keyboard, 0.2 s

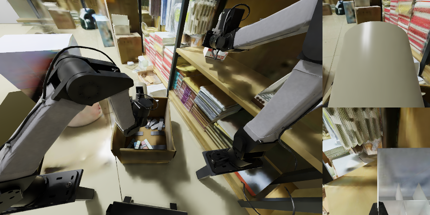R 283 168 651, 15 23 96, 98 8 -17, 2. L -87 426 440, -16 15 98, 99 1 16, 85. Camera 277, 6 75 66, 100 -8 0

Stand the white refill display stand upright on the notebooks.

R> a1 f4 l1 x2 L> x41
